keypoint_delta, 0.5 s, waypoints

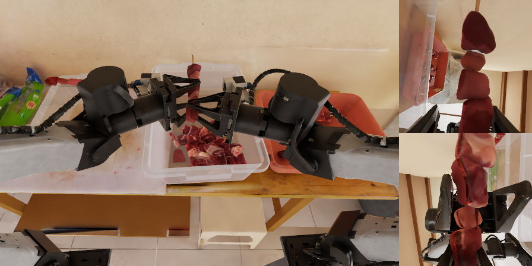R -7 306 298, -96 2 28, 2 100 -2, 22. L -6 325 358, 86 7 51, 3 -99 10, 60. Camera 570, 1 79 61, 100 -2 0

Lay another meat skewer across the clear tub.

R500500500500522500500478501 L502492503496531498501451508
